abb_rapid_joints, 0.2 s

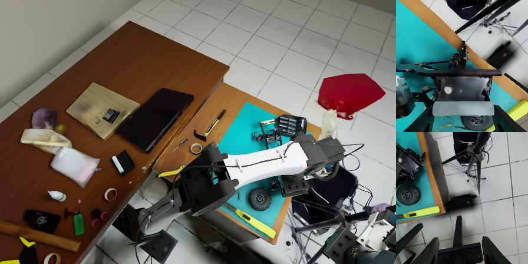R joints -16 69 76 -81 -1 -5, 221 -251 226, 28 -5 -96, -20 -98 0, 54. L joints -39 129 116 -69 1 10, 366 -111 89, 10 -11 -99, -75 -66 0, 70. Camera 45 13 784, 40 26 -88, 54 -84 0
T_ROB_R: MoveAbsJ [-16.3,68.8,76.5,-80.9,-1.5,-4.8], vmax, fine, tool0;
T_ROB_R: g_MoveTo 53.6;
T_ROB_L: MoveAbsJ [-38.9,129.1,116.2,-68.9,1.2,9.9], vmax, fine, tool0;
T_ROB_L: g_MoveTo 70.2;

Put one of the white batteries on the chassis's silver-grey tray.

T_ROB_R: g_MoveTo 54.1;
T_ROB_L: MoveAbsJ [-39.0,129.8,116.4,-69.0,1.2,9.7], vmax, fine, tool0;
T_ROB_L: g_MoveTo 62.2;
